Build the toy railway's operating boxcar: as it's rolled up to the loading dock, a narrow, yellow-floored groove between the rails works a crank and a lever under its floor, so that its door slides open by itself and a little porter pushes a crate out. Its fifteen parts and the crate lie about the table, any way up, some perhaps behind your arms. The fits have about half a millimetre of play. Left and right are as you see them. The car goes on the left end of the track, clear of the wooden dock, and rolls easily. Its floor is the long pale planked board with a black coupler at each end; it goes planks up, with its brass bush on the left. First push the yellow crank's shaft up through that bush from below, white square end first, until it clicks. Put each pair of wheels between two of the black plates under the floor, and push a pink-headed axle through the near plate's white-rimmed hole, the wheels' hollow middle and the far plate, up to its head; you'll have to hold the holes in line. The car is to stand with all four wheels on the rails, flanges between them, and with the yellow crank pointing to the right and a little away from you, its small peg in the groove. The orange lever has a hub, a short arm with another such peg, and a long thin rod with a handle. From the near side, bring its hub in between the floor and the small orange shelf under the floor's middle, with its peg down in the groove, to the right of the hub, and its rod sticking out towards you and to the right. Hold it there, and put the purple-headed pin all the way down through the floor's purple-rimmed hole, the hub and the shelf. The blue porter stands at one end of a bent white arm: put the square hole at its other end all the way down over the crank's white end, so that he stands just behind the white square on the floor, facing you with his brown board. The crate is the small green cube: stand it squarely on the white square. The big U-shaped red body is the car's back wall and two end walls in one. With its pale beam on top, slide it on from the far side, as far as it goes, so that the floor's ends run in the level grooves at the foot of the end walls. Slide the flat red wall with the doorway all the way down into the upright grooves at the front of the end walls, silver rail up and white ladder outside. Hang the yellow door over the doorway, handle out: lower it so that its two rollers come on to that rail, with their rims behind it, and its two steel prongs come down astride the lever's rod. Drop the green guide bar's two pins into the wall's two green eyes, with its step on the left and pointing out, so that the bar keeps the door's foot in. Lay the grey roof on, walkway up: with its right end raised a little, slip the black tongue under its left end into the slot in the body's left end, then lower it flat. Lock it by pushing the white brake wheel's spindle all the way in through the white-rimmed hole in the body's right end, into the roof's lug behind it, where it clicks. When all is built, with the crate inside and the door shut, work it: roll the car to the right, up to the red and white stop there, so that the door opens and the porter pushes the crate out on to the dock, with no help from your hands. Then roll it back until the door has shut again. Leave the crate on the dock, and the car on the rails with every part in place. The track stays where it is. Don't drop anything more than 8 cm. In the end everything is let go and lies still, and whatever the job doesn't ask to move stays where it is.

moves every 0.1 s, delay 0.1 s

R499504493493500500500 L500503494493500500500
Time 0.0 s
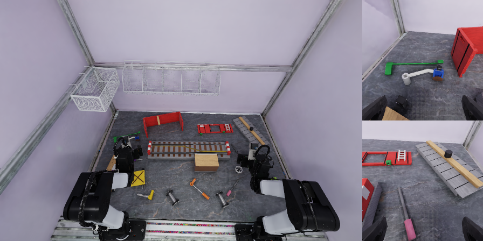C550 R598699360510543590600497491092 L428691368475534590597505525092

R499507485486500501500 L500506487486500500500
R499488487485500501500 L501487488484501499500
R500466493488500501500 L501466494486502499500
R500459494486499501500 L502463493484504499500
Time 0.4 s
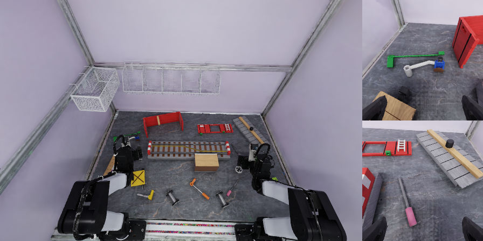C550 R598695357509552585600497491092 L428687365475543586597508524092

R500467488482499501500 L503475485479506498500
R499482475475499501500 L503494471471507497500
R497490465471498502500 L505501462467508497500
R496489455469498502500 L508497452467509495500
